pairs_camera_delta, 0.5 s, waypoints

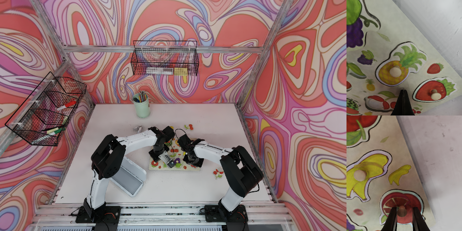R 120 270 912, 12 49 86, 91 29 -30, 22. L -77 248 931, 0 64 77, -75 51 -42, 0. Camera 895, 0 -65 -76

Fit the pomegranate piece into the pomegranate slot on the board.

R: position x=+32 y=-12 z=-51 rotation rx=+0.1 ry=+7.6 rz=+12.2 grip=+14 | L: position x=+3 y=-24 z=-23 rotation rx=+3.7 ry=+0.5 rz=-0.5
